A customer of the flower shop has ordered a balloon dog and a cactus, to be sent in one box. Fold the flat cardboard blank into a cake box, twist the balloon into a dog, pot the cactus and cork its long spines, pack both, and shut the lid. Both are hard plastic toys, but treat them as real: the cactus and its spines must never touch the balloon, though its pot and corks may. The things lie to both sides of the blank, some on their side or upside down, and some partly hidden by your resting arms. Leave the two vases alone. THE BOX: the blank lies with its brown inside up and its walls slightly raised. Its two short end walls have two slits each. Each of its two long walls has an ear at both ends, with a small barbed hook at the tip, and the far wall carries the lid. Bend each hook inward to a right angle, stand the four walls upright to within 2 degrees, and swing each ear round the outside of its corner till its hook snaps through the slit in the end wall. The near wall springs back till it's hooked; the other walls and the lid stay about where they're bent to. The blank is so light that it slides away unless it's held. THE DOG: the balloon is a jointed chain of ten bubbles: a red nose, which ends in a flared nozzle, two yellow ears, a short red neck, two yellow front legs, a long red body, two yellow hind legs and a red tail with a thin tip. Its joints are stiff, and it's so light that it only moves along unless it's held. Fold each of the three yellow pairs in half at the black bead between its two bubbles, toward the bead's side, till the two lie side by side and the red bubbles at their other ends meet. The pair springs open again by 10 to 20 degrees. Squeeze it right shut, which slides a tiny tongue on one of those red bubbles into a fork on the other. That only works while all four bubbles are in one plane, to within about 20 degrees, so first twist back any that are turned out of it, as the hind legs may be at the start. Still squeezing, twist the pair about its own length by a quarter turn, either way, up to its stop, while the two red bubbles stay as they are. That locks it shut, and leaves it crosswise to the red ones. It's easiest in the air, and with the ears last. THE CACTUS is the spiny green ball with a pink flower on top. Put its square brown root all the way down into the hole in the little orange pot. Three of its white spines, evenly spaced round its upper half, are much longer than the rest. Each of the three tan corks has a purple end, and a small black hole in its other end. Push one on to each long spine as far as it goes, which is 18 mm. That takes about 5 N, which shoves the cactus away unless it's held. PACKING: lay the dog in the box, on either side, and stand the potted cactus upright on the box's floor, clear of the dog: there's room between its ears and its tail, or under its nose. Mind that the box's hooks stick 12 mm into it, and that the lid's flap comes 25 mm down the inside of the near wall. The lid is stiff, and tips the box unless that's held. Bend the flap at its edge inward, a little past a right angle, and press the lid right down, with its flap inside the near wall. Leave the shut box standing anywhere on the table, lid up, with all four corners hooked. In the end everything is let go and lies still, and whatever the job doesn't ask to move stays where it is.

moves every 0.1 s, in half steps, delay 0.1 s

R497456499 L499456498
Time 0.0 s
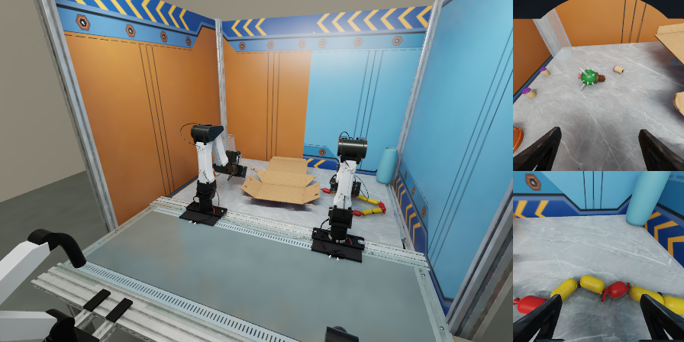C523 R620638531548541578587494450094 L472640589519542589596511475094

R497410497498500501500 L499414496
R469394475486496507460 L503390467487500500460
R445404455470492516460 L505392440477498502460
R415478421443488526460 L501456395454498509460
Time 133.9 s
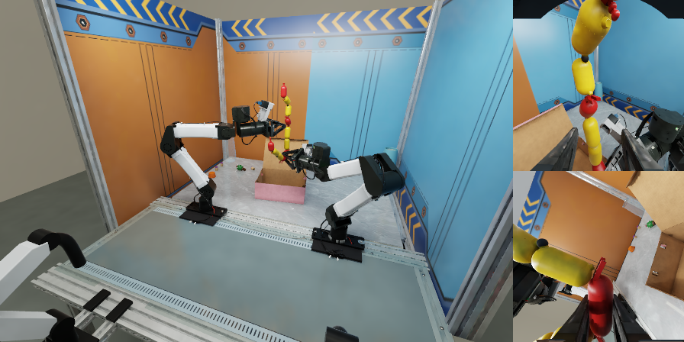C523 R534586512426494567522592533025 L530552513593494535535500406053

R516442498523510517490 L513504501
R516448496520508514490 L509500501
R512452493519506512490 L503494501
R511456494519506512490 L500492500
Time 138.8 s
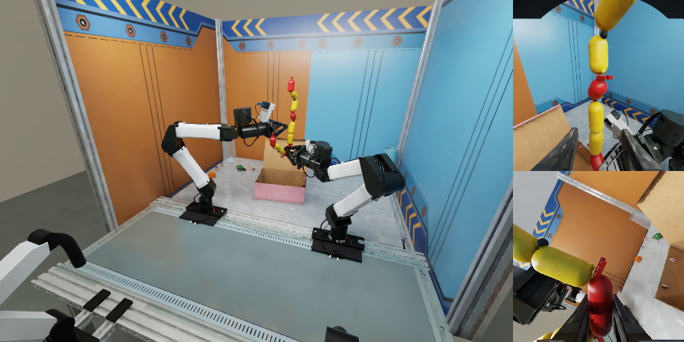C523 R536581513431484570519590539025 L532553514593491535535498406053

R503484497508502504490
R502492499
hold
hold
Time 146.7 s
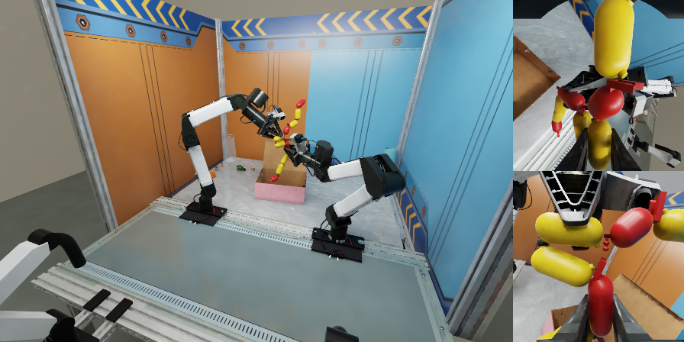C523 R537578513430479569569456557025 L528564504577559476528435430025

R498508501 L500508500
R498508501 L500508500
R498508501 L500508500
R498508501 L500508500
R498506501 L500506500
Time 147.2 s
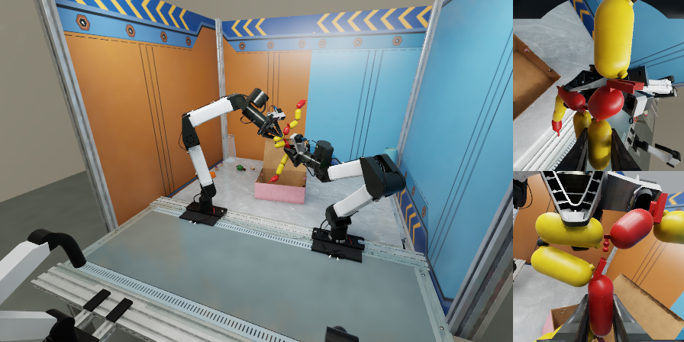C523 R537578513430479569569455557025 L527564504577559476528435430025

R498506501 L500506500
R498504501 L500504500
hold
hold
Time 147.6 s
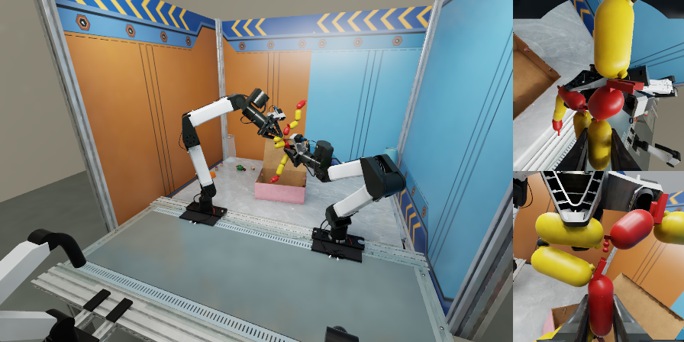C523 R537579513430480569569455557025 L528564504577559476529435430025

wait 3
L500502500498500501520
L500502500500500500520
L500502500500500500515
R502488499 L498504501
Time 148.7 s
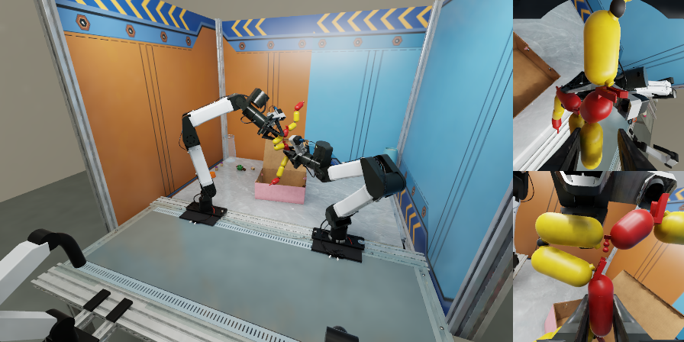C523 R536581513429484569567454558025 L528564504577559476530434431044

R502486499505500507490 L426450519
R504484499505500507490 L412442511503508501500
R507460514504516522490 L435452514488494496536
R514438531503532537490 L460460517474478488536
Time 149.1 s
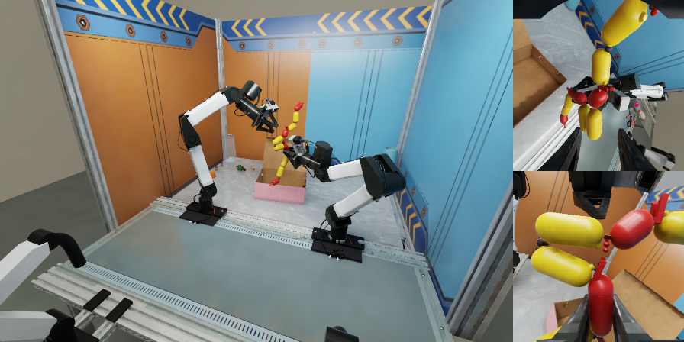C523 R536582513430484569567454558025 L520554511581556481531433432053

R522416547503546552490 L481464524461466482518
R537394559506556562490 L492454531459456475500
R548380561509564569490 L500440539458452469500
R557378560510566573490 L506434545458448467500
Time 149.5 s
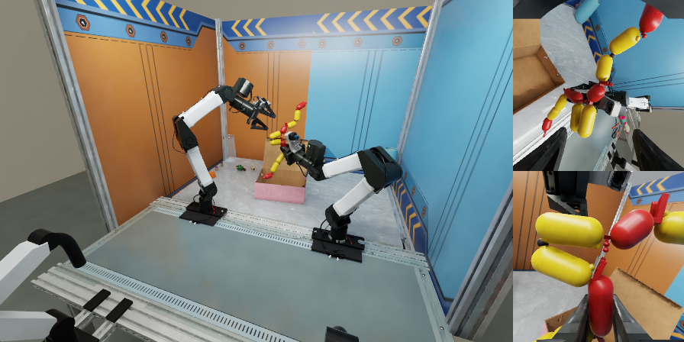C523 R533577520444479580581466547025 L517549516587547489536421451080

R559382555510566573490 L507434553459444464500
R565386553509566576490 L507434559459440464500
R559412531510550560490 L536462551471454474500
R553438510511532545490 L565484537483470483500
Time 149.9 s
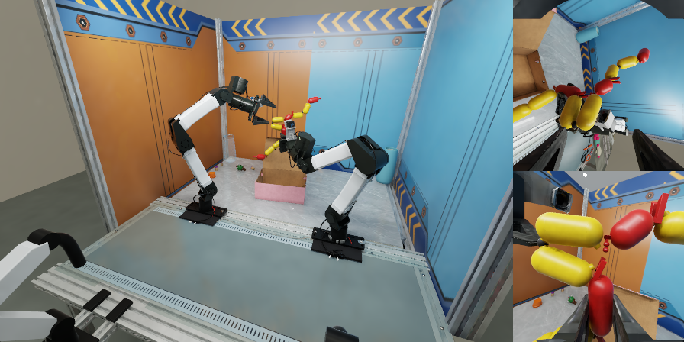C523 R534565530477469592597487520025 L519541523594533505533408478080

R545464496509518531490 L558500523492484490500
R529470493509510524490 L538510522497490497500
R514470491511500519490 L515510516500494500500
R507468489513496517490 L508510510
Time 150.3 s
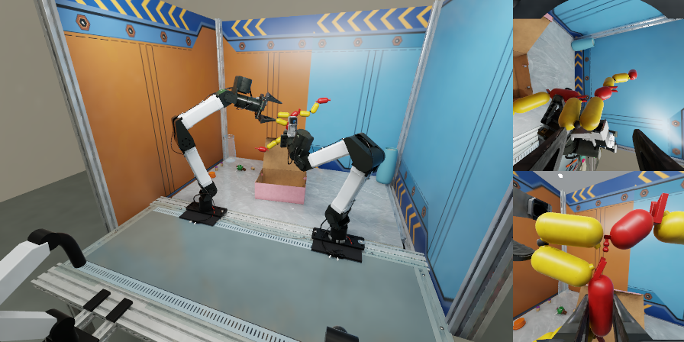C523 R539563531492467594600496507025 L526539525596527511529405487080

R505470490510496515490 L507510508
R503472490510494515490 L505512507
R503472490510494515490 L505512507
R503470490512494515490 L505512507
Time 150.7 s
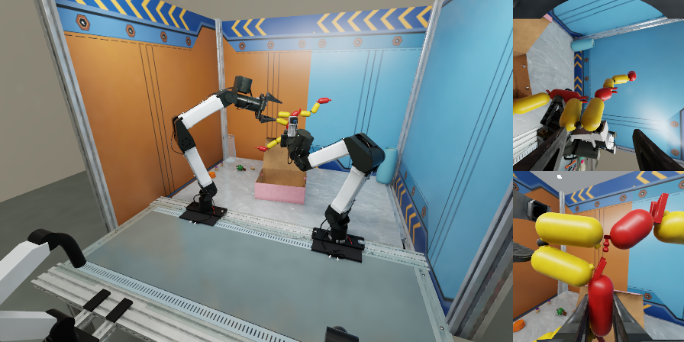C523 R539562531493467594600497507025 L526539526596527512528405487080

R503470490512494515490 L505512507
R503472490512494515490 L505512507
R503472490512494515490 L505512507
R503472490511494513490 L505512507
R503472490511494513490 L504512505
R503472490511494513490 L504510505
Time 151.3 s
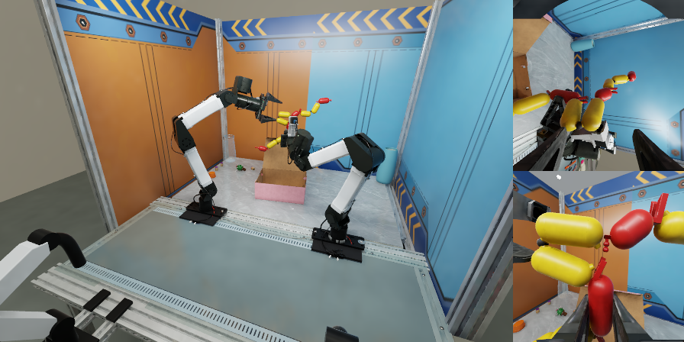C523 R540562531493467594600497506025 L526539526596527512528405487080

R500472489511494513490 L503508503
R500472489511494513490 L503504501
R500472489511494513490
R500470489511494513490
R498472490511494513490
R498472490511494513490
R498472490511494513490
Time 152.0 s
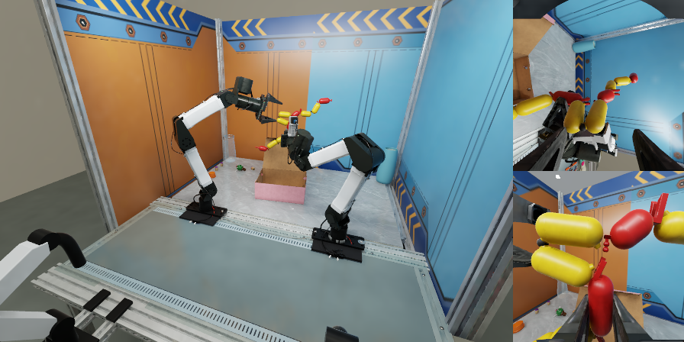C523 R540562531494467594600497506025 L527540527595528513529405487080

R498472490511492513490
R498470490511492513490
R499474492511494511490
R501476491508496510490 L497496497
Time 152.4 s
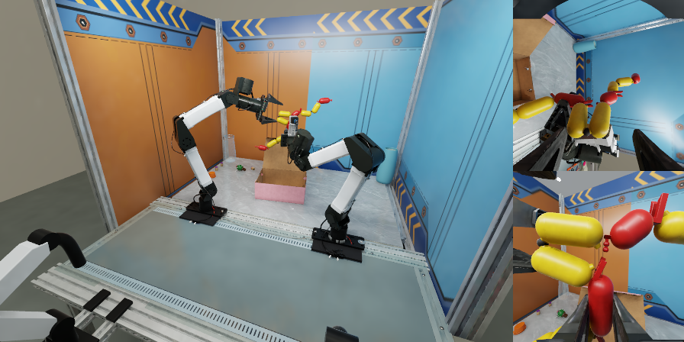C523 R540562531493466594600498507025 L527541527595528513530406486080

R502478493508496510490 L497496497
R504478494508496510490 L497496497
R504478494508498510490 L497494497
R504478494508498510490 L497494497
R505480496508498510490 L497494497
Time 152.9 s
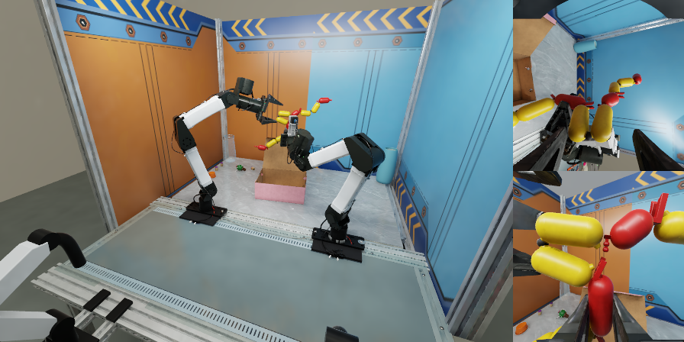C523 R539561531492465593600499508025 L527541527595529513531406486080

R507480495508498510490 L497494497
R505482496506498511490 L497494497
R505482496505498509490 L497494497
R505482496505498509490 L497494497
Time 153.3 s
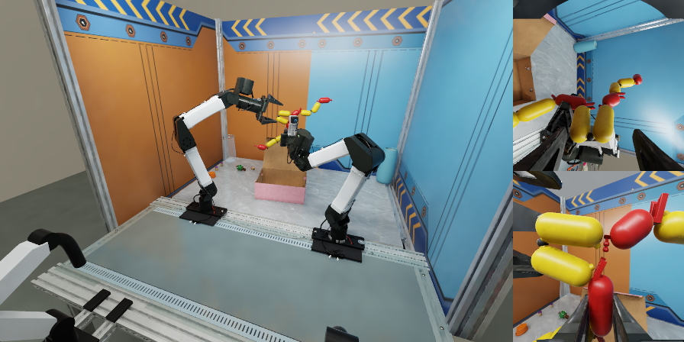C523 R539561531492465593600499508025 L527541527595529513531406486080

R505482496505498509490 L497494497
R505482496505498509490 L497494497
R505482496505498509490 L497494497
R505484496505498509490 L497494497
R505486496505498507490 L495494498
R505488496504498505490 L496494500
R503492497 L496494500
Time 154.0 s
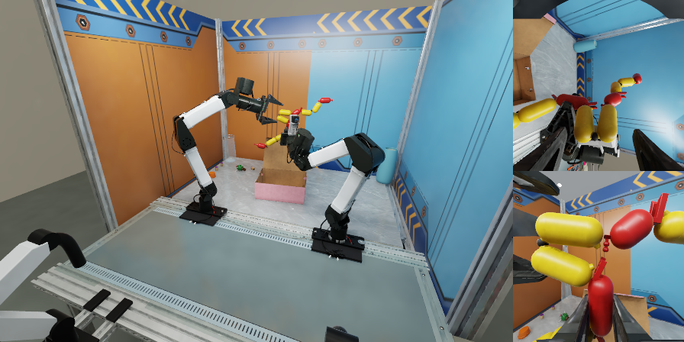C523 R539560530493464593600502509025 L528541527595529513530406486080

R503490497 L496494500
R503492497 L496494500
R503492497 L496494500
R503492497 L496494500
R503492497 L497494499
R506492498 L497494497
R504492499 L497494497
R503494497 L496494500
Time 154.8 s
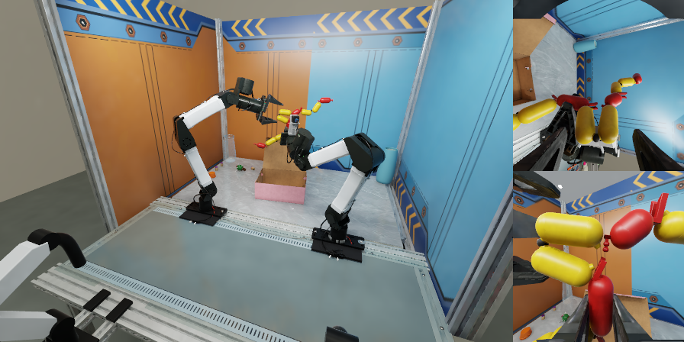C523 R539560530492463593600502510025 L528541527595529513530406486080

R504494499 L496494500
R504494499 L497494497
R504494499 L497494497
R504494499 L497494497
R504494499 L512504498496496500500
R504494499 L525510497492496501500
R504496499 L532514499490494502500
R504498499 L530518506490494502500
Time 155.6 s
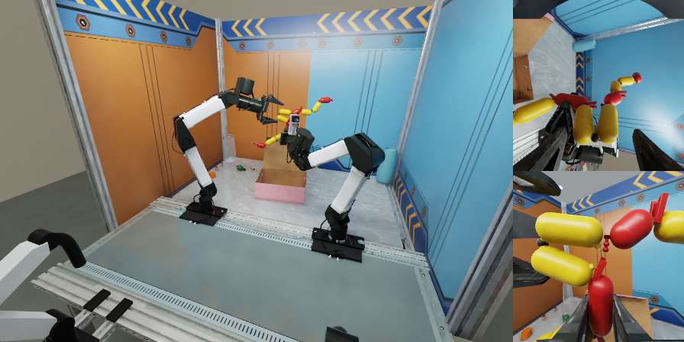C523 R539559530492463592599503510025 L529541525595528512530405487080

R504498499 L532520511493494503500
L530520512494496502500
L531520510495496504500
L531522510495498504500
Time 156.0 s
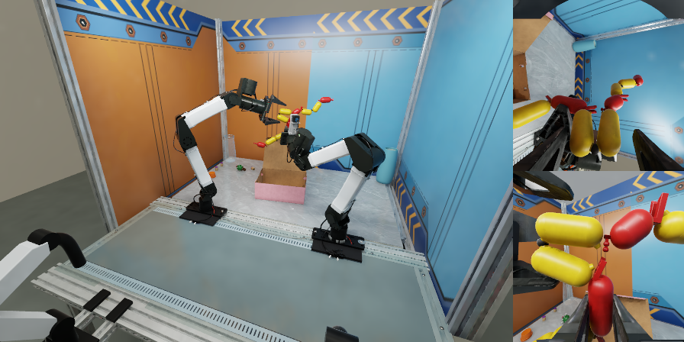C523 R539559530492462592599503510025 L531542526595528514530405489080

L531522510
L524516508
L517512506
L514512503499498509460
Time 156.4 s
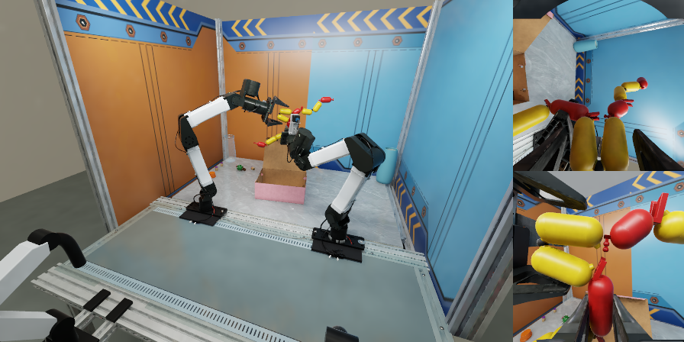C523 R539559530492462592599503510025 L534543526595529514531405490080

L512514504499498515460
L510516505501498521460
R497500497501498508490 L510504498503502518460
R497500497 L506506498503502514460
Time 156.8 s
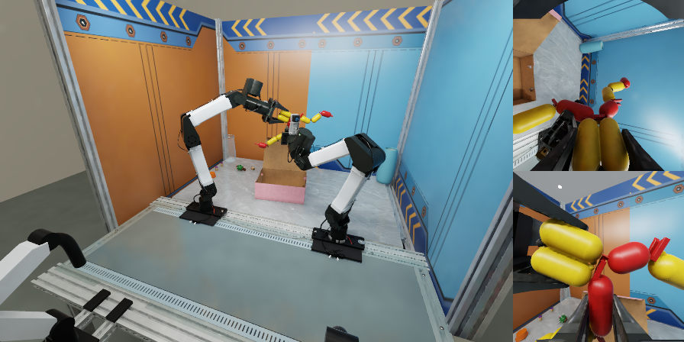C523 R540559530493462592600502508025 L535545527592536515537408490053

R496502500 L502508499502502512460
R494506500 L500512500501500508490
R494506500 L500510500500500506490
R496506500 L500512500500500511490
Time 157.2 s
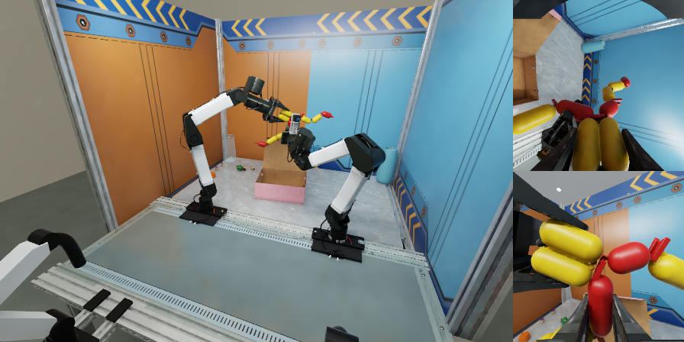C523 R540558530493462592600504509025 L536544527591538515540409489053

R496506500 L498514501499498515490
R496504501 L498514501499498515490
R496506501 L499516503499498513490
R494508502497502493490 L497518503498498511490
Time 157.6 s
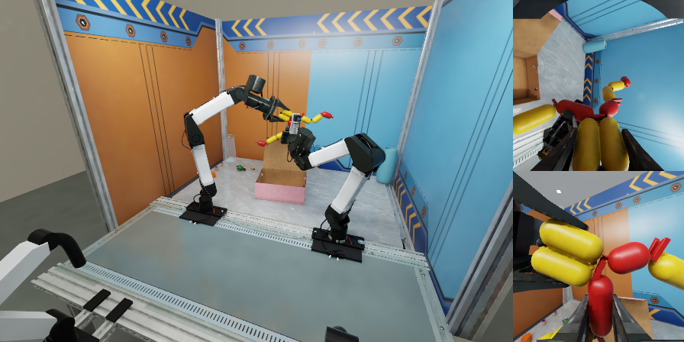C523 R540558530494461592599506509025 L536544527590540515542410488053

R494508502497502493490 L496518501498500511490
R494508502497502493490 L496518501497500510490
R494508502497502493490 L496518501497500510490
R496508501497502493490 L498518501497500510490
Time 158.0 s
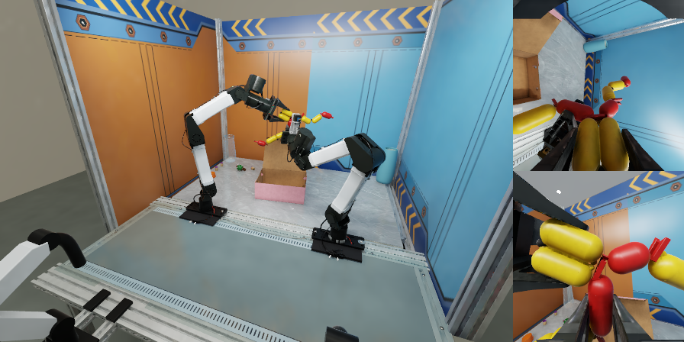C523 R540558530493461592599506510025 L536544526590541515542410488052

R494508502497502493490 L498518501497500510490
R497508503497502493490 L498518501497500510490
R496508501497502493490 L498518501497500510490
R496508501497502493490 L498518501497500510490
R494508502497502493490 L498518501497500510490
R497508503499502492490 L498518501499500509490
R497508503499502492490 L498518501498500507490
R496508501499502492490 L497516499498500507490
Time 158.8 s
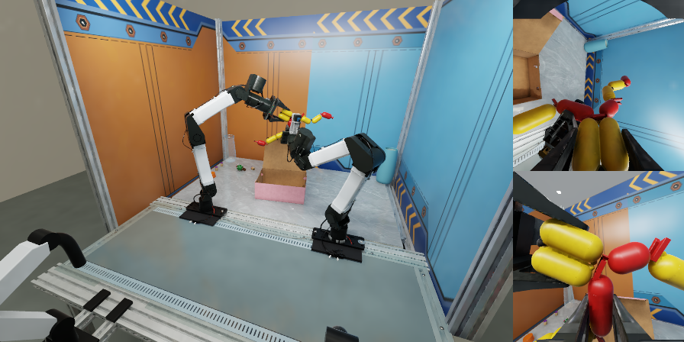C523 R540558530493461592599507510025 L536544526590541515543410488052

R494508502499502492490 L498516501498500507490
R494508502498502490490 L498516501498500507490
R494508502498502490490 L498516501498500507490
R494508502497502493490 L498518501498500507490
R494508502497502493490 L500516500498500507490
R496508501497502493490 L500516500498500507490
R497508503498504490490 L500516500498498507490
R497508503498504490490 L498516501498498505490
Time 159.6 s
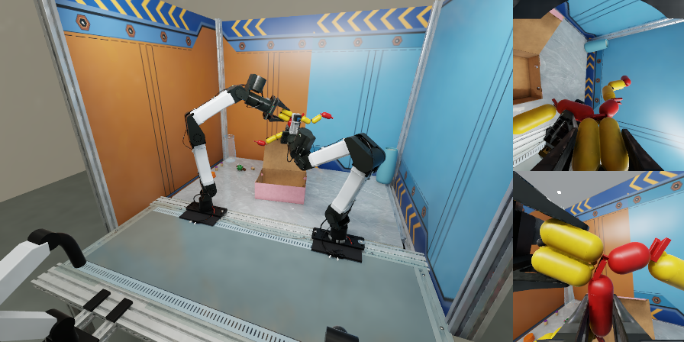C523 R540558530493461592599507510025 L536544526590542515543411488052

R497508503498504490490 L498516501498498505490
R496508501498504490490 L499516503498498505490
R496508501496502491490 L498516501532514511490
R497508503497504493490 L498516501564530517490
R497508503499504492490 L498516501593542521490
R499508503497504493490 L500518500609550523490
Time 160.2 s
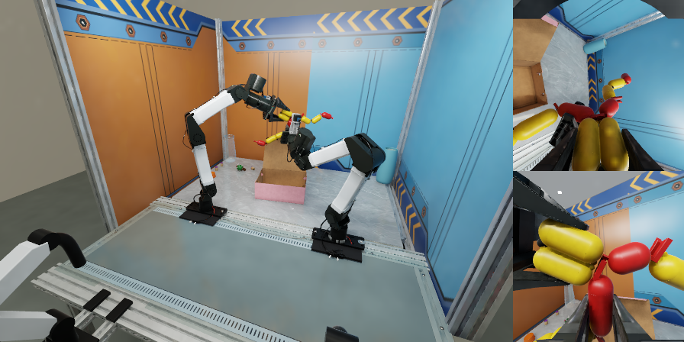C523 R540558530493461592599506511025 L536544526590542515544413476052

R499508503497504493490 L501518502616552525490
R499508503497504493490 L499518503620554523490
R499508503499504492490 L499518503622554525490
R499508503499504492490 L501518502622556525490
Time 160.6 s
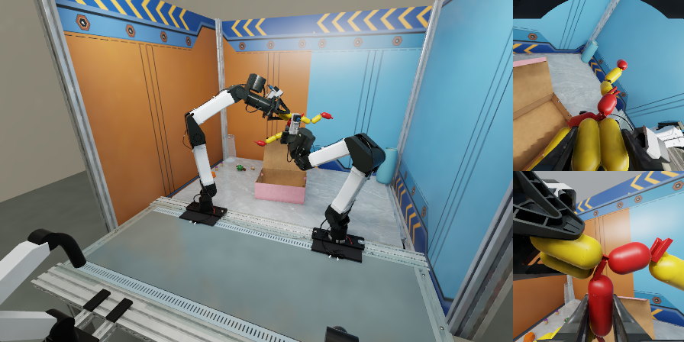C523 R540558530492461592599506511025 L535544527590541514538443427052

R501508502497504493490 L501520502622556525490
R499508503497504493490 L500520504624554524490
R501508502497504493490 L501520504591540519490
R501508502497506493490 L501520504557524515490
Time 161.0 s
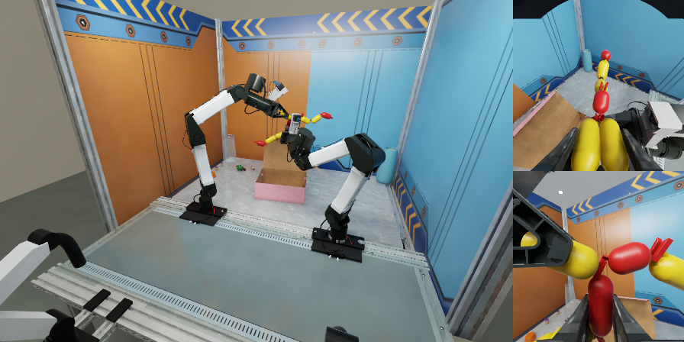C523 R539558530492461592599506512025 L535543527591540512512503401052

R501508502497506493490 L502520506529510510490
R501508502497506493490 L503520507516504509490
R503508503498506494490 L501520508515502507490
R503508503498506494490 L501520508514502508490
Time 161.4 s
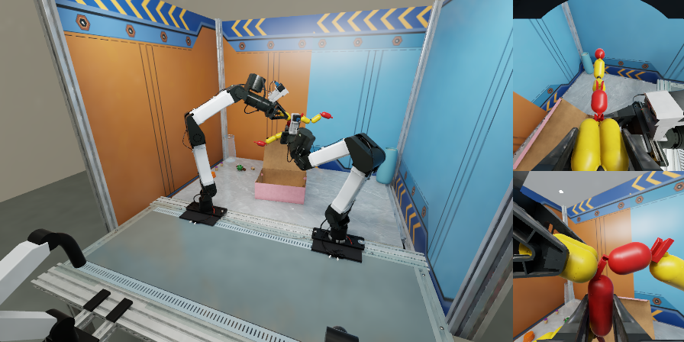C523 R539558530492461592599505511025 L535544526591541512506516401052

R503508503498506494490 L503520507514502508518
R501508504498504494490 L501520508514502508518
R501508502499504496490 L501520508514502508515
R501510502496504495490 L505512507505500502500
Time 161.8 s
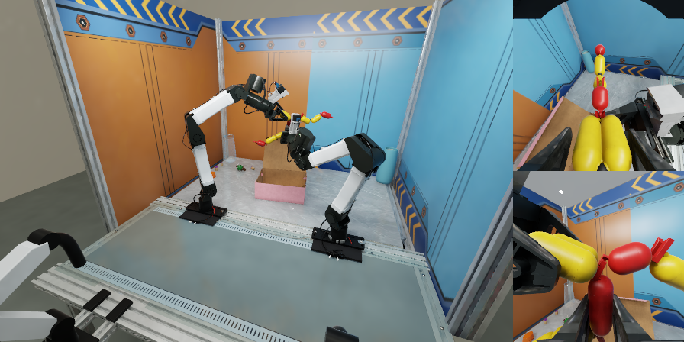C523 R539558530492461592599505511025 L534545527589543513505520402068

R499510503496504495490 L508508505
R501510504496504495490 L508506505
R501512504496504495490 L485492501
R501512504496504495490 L461480498
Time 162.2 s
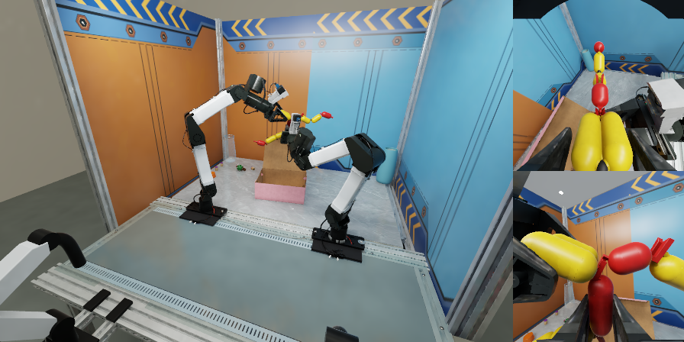C523 R539557530492460591599505511025 L534545527589544513504522403068

R500510504495504493490 L440466493
R500512504495504493490 L422446486502500493500
R509506496501490491490 L433480476480502497484
R518502491504474488490 L451528471457502505484
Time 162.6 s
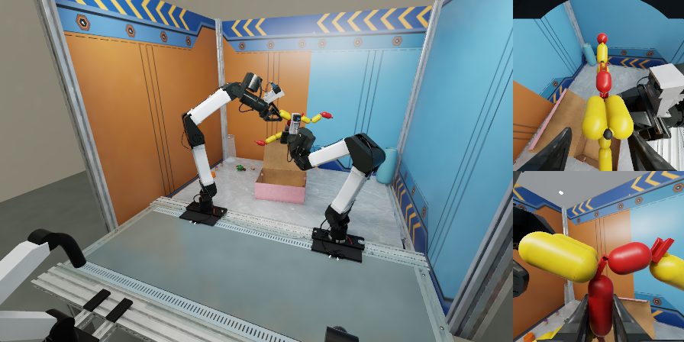C523 R540557530491460591599505512025 L527544528587547515505521402064

R524502485505460485490 L472580470436502518492
R513512484504450482490 L488612473422502525500
R495526487500442478490 L491616469416502527500
R484540491497440475490 L492608467415500523500
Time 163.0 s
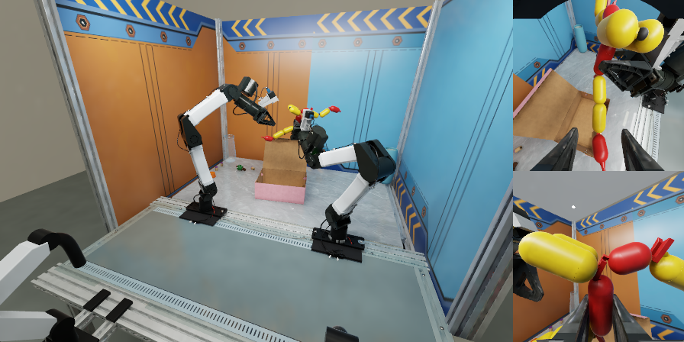C523 R549550526479451585597503526025 L520555526581558503506496400053

R473548497492452479490 L498570471437502513500
R468546499488466485490 L504536475459502505500
R468542501487480488490 L506506483478504498500
R481540507488490490490 L506500487486502497500
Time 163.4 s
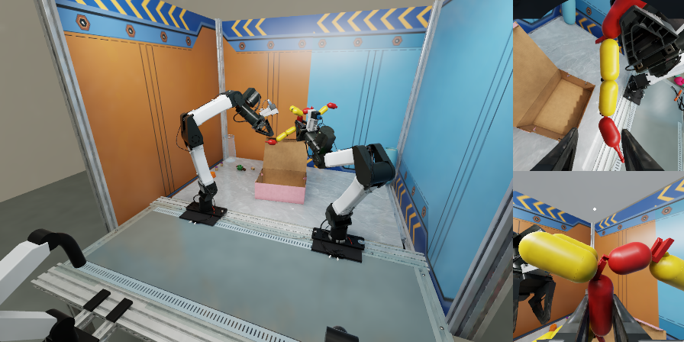C523 R549551525459451577589497545025 L519566523576564487509470405053

R491538510488498492490 L505500490490502497500
R494536513489502493490 L505502492490502497500
R499536513489504493490 L506502493490502497500
R499536515489504493490 L506500493492502496500
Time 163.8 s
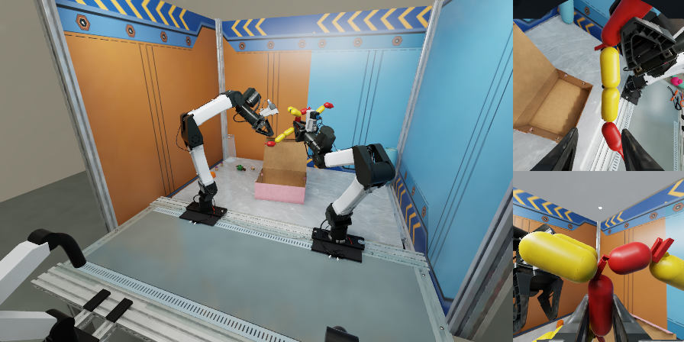C523 R547551524455452575587495549025 L519566523576564486509469405053

R499536515490504495490 L506502493492502496500
R499536515490504495490 L506502493492500496500
R501536515490506495490 L506502493492500496500
R501536515490506495490 L506502493492500496500
R501536515489506493490 L506500493492502496500
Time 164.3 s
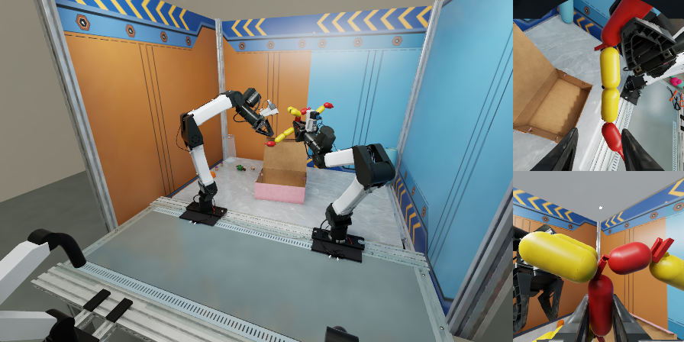C523 R547551524455452575587496550025 L519566523576564486509468406053

R501536515489506493490 L507500495492502496500
R499536515489504493490 L506500493494502496500
R499536515489504493490 L506500493492502496500
R499536515489506493490 L507500495492502496500
R501536515490506495490 L507500495494502496500
R501536515490506495490 L507500495494502496500
R501536515489506493490 L507500495492502496500
R501536515489506493490 L507500495492502496500
R501536515489506493490 L505500496494502496500
R499536515489506493490 L505500496494502496500
R499536515489506493490 L505500496494500496500
R501532515492506495490 L505500496495502498500
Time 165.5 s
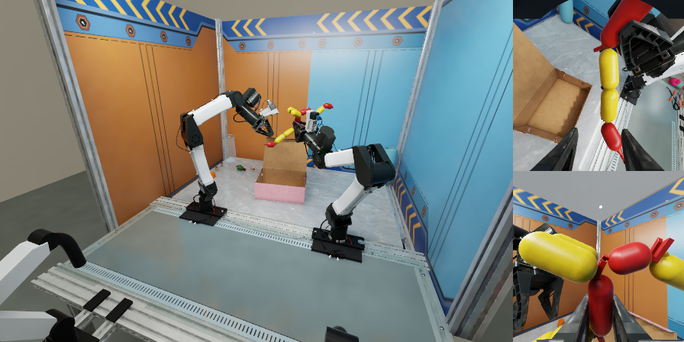C523 R547552524454453575587496550025 L519566522576564485509468406053

R503528514492506495490 L505502496495502498500
R502526512492506496490 L505502496495500498500
R502526512494506496490 L507500495494502496500
R502524512494506496490 L507500495494502496500
R502524512494506496490 L507500495494502496500
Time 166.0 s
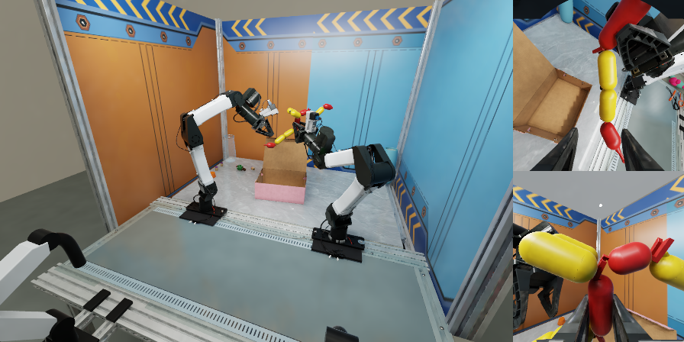C523 R547553524454453576587496550025 L519566522576564485509468406053

R502522512494506496490 L507500495494500496500
R502522512494506496490 L507500495494500496500
R502522512494506496490 L506500498495500498500
R502522512494506496490 L506498498
R502522512494506496490 L506496498
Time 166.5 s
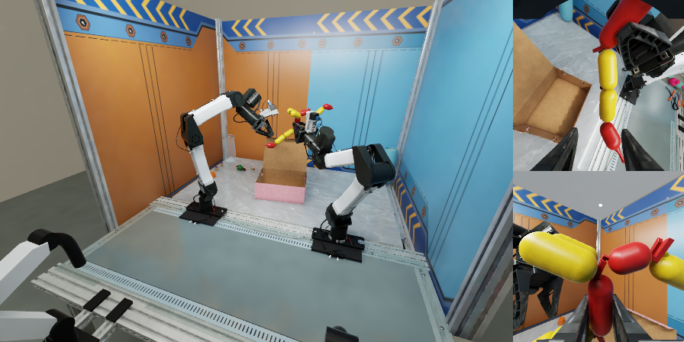C523 R547553524454453576587496550025 L519566522575564485509467406053

R502522512494506496490 L505496496
R502518510494504496490 L506496498
R501512508 L506496498
R500510506 L506496498
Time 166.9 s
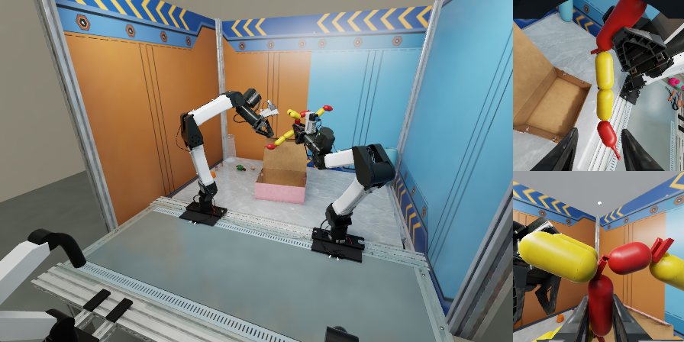C523 R547555525455455577587496549025 L519566522575564485509467406053

R500506504 L506496498
R500506504 L506496498
R500506504 L506496498
R500506504 L506498498
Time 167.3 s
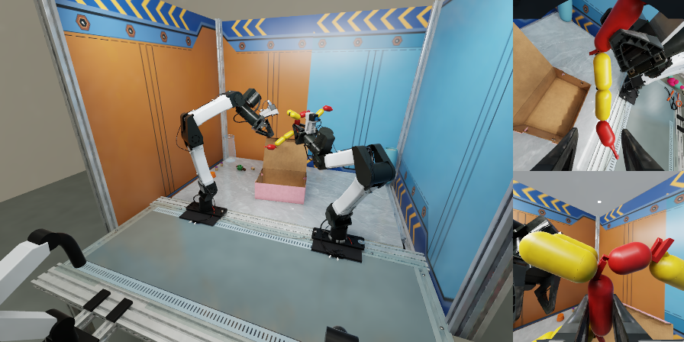C523 R547555525455456578587496549025 L519566522576563484509466406053

R499506503 L504498500
R499506503
R499506503
R499506503
R499504503
R499504503
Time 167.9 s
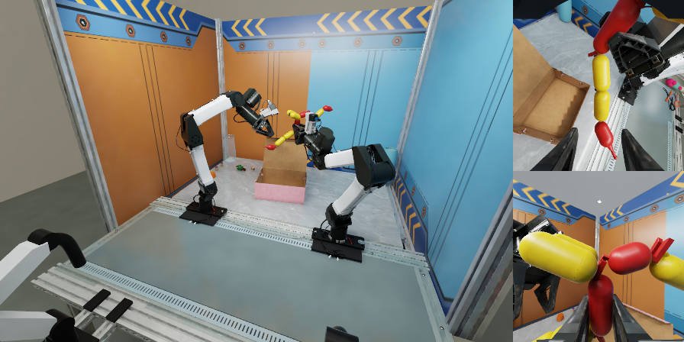C523 R547555525455456578587496548025 L519566522576563484509465407053

R499504503
hold
hold
hold
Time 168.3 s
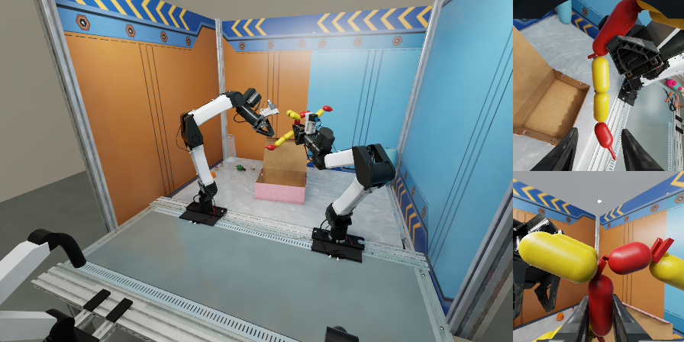C523 R547555525455456578587496548025 L519566522577562484508465407053

L515518494503500497500
L526528490506500493500
L530528489510498492500
L527506492514496486500
L518486502516494485500
